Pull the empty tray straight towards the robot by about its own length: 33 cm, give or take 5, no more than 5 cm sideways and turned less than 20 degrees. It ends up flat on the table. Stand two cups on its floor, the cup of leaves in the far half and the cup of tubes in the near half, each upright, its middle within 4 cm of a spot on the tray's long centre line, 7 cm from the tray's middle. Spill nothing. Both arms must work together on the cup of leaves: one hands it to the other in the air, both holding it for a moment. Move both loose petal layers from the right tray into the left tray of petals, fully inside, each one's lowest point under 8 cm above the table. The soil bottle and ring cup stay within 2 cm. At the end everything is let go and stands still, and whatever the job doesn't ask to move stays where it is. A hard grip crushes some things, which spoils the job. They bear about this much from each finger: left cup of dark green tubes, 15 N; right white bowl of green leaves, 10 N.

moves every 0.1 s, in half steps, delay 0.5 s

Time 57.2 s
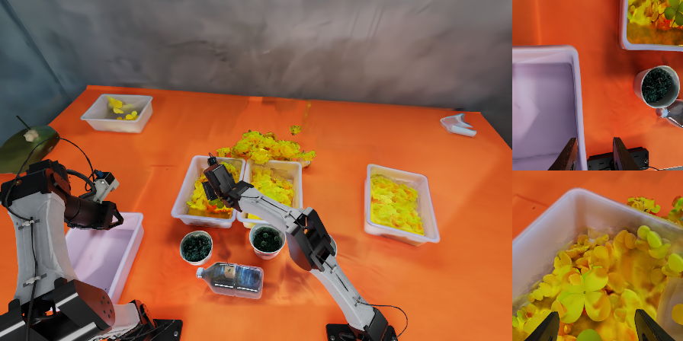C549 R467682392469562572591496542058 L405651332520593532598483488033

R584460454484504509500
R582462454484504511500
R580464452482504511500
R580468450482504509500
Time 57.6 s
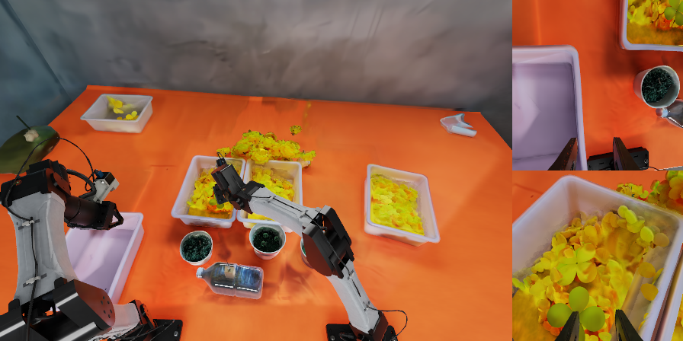C549 R476679383471568568591498541033 L405651332520593532598483488033

R578470448482504509500
R578472448484502511500
R578472448484502511500
R578474446482502509500
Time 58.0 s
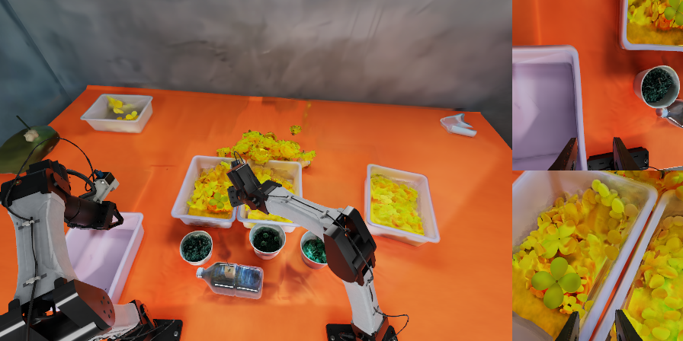C549 R489677377473574562592502538033 L405651332520593532598483488033

R578476446482504509500
R576480444482502509500
R576482444482502509500
R574484445480502509500
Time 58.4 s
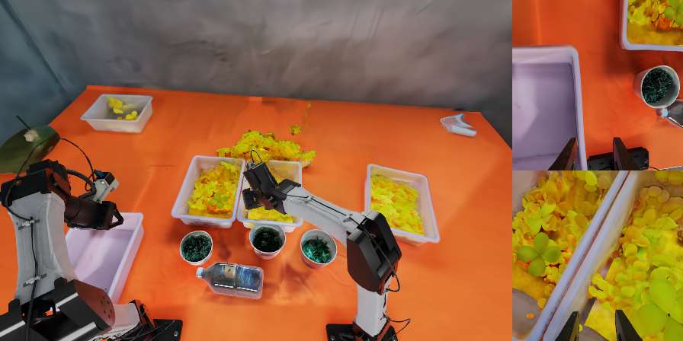C549 R502675370474580555593506535033 L405651332520593532598483488033

R574484445480502509500
R574486445480502509500
R572488445480500507500
R569490443484498507500
